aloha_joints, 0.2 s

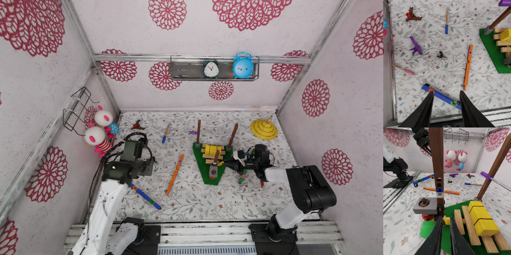R joints 8 98 32 34 -72 -31, 295 -104 120, 14 98 -17, 99 -13 4, 14. L joints -9 60 61 -61 -1 -2, 247 270 205, 50 -6 -87, -14 -99 -1, 48. Camera -93 83 909, 62 -3 -79, -2 -100 2
[-0.160, 1.051, 1.064, -1.072, -0.009, -0.032, 0.52, 0.138, 1.712, 0.564, 0.598, -1.261, -0.541, 0.15]

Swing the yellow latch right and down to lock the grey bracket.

[-0.160, 1.051, 1.064, -1.072, -0.009, -0.032, 0.52, 0.090, 1.958, 0.476, 1.331, -1.361, -0.154, 0.14]
